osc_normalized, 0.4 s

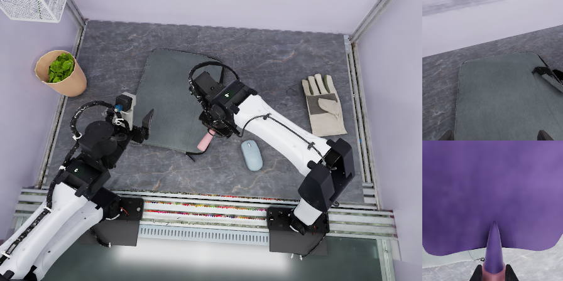R 260 -17 136, 14 11 -98, -47 -86 -16, 18. L 276 207 199, 91 -24 -33, -28 -95 -10, 71. Camera -15 -12 846, 31 1 -95, 6 -100 1

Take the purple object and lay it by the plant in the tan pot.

[0.261, 0.047, 0.019, 0.047, -0.001, -0.232, 1.00, -0.163, -0.303, -0.015, 0.121, 0.075, -0.263, -0.51]
